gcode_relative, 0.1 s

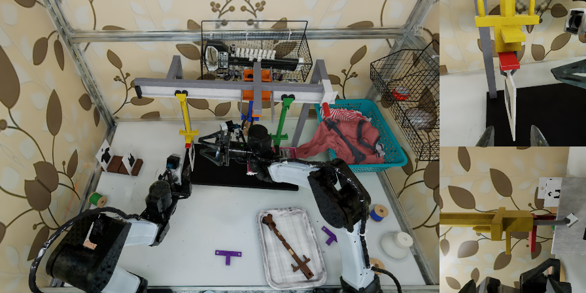R 414 117 222, 17 99 0, 1 0 -100, 59. L 377 182 160, 95 -25 -15, -26 -97 0, 31. Camera -115 49 881, 62 2 -78, 0 -100 -2

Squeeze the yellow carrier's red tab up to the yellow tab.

T1 G91 G1 X0.0 Y0.0 Z0.0 A0.0 B0.0 C0.0 S59.3
T2 G91 G1 X0.1 Y-0.1 Z0.4 A0.0 B0.0 C0.0 S29.7
